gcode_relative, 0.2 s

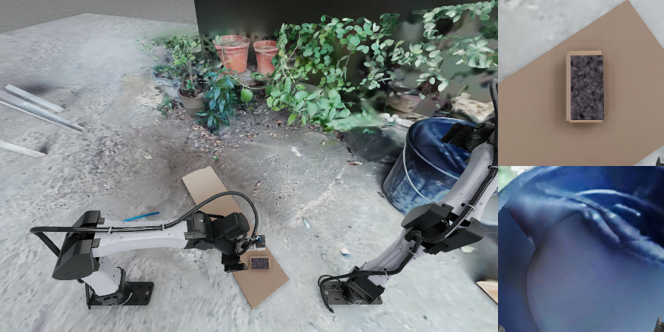R 346 -739 419, 59 -58 -57, -70 -72 1, 89. L 100 -25 122, 1 -49 -87, -100 -1 0, 88. Camera -125 -29 823, 67 -1 -74, 0 -100 2

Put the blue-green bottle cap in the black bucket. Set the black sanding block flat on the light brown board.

T1 G91 G1 X-13.7 Y13.7 Z14.7 A0.5 B0.4 C-0.1 S89.0
T2 G91 G1 X-1.1 Y21.2 Z10.7 A0.4 B0.2 C0.1 S88.5
